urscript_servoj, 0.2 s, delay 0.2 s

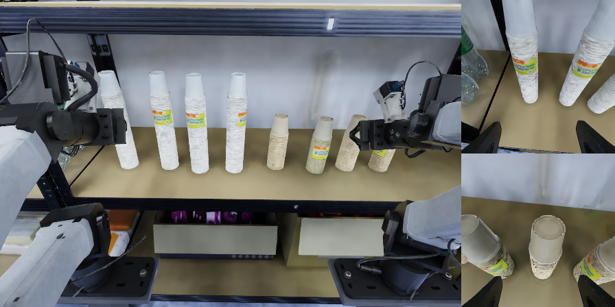R joints -25 53 24 -2 -29 -18, 299 -318 143, 88 13 -46, 15 -99 1, 79. L joints 14 18 28 -35 9 4, 217 296 198, 90 7 -42, 7 -100 1, 78. Camera -252 26 430, 84 0 -53, 1 -100 1
servoj([-0.4352, 0.9302, 0.4107, -0.0400, -0.5083, -0.3124]) # right
rq_move(36) # right
servoj([0.2408, 0.3160, 0.4896, -0.6148, 0.1555, 0.0661]) # left
rq_move(40) # left

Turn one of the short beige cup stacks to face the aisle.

servoj([-0.4389, 0.9316, 0.4137, -0.0524, -0.5186, -0.3179]) # right
rq_move(39) # right
servoj([0.3189, 0.3150, 0.5502, -0.6396, 0.2266, 0.0884]) # left
rq_move(38) # left
